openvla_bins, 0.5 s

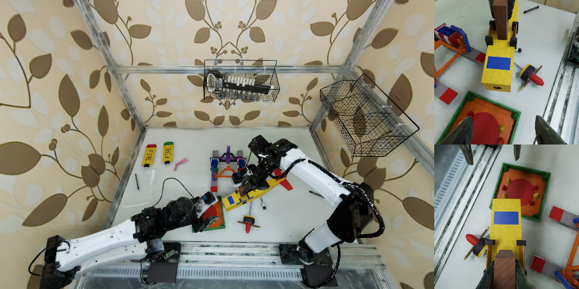R 110 182 715, -50 71 50, -36 -69 63, 16. L -19 257 692, 74 7 66, 47 65 -60, 61. Camera 871, -2 -64 -77

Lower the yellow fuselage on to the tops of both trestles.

116 131 120 135 118 121 0 134 131 136 127 128 129 164
